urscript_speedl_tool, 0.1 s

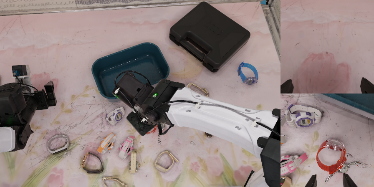R 0 715 258, -13 96 23, 74 -6 67, 34. L -351 752 380, -7 52 85, 100 -1 9, 89. Camera 813, -2 91 42, 100 2 0

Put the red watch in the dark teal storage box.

speedl(in_tool([0.010, -0.016, -0.001, 0.08, -0.04, -0.06]), a=5) # right
rq_move(163) # right
speedl(in_tool([0.000, 0.000, 0.000, 0.00, 0.00, 0.00]), a=5) # left
rq_move(0) # left
